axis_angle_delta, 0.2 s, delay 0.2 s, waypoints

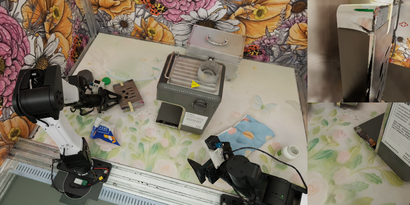R 116 -98 128, 53 66 -53, 78 -62 0, 96. L 302 279 37, 53 -75 -40, 30 -28 91, 27. Camera -130 11 771, 52 12 -84, 25 -97 1

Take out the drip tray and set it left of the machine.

right position: 0.0 0.0 0.0; rotation: -0.17 0.39 0.90 0.8; gripper: 9.6
left position: 0.8 0.8 -0.5; rotation: 0.96 -0.22 0.19 4.4; gripper: 3.5
